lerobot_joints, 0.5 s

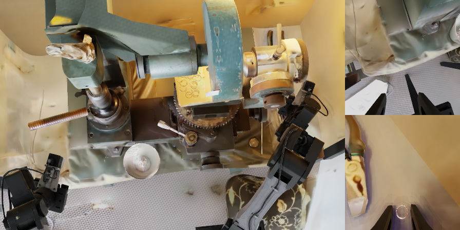R joints -38 135 64 34 -11 -7, 439 -527 -52, 73 -32 -61, -43 -90 -4, 27. L joints 18 52 51 -69 15 36, 187 251 160, 38 -14 -91, -35 -94 0, 45. Camera 35 -55 1367, 26 -3 -97, -10 -99 0
{"right_j1.pos": -37.7, "right_j2.pos": 134.7, "right_j3.pos": 63.6, "right_j4.pos": 33.5, "right_j5.pos": -11.5, "right_j6.pos": -7.0, "right_grip.pos": 29, "left_j1.pos": 18.4, "left_j2.pos": 52.1, "left_j3.pos": 50.7, "left_j4.pos": -68.7, "left_j5.pos": 15.4, "left_j6.pos": 36.1, "left_grip.pos": 49}

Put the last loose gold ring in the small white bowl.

{"right_j1.pos": -37.7, "right_j2.pos": 134.8, "right_j3.pos": 63.4, "right_j4.pos": 32.5, "right_j5.pos": -11.3, "right_j6.pos": -6.7, "right_grip.pos": 16, "left_j1.pos": 18.4, "left_j2.pos": 52.1, "left_j3.pos": 50.7, "left_j4.pos": -68.7, "left_j5.pos": 15.4, "left_j6.pos": 36.1, "left_grip.pos": 48}
